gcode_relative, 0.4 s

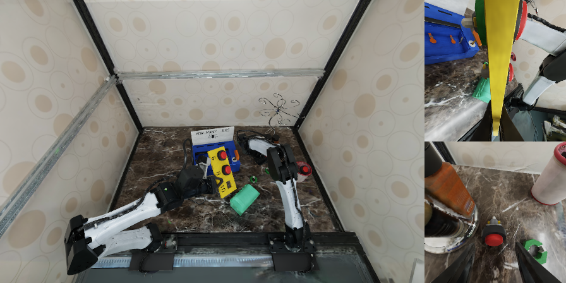R 452 -279 45, 20 -73 -66, -97 -24 -3, 64. L 192 13 242, 47 -73 -50, -31 -67 68, 8. Camera -135 40 883, 65 1 -76, 0 -100 -1

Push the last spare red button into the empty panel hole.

T1 G91 G1 X2.8 Y-7.5 Z-7.7 A-0.2 B0.1 C0.1 S64.6
T2 G91 G1 X0.0 Y0.0 Z0.0 A0.0 B0.0 C0.0 S0.0
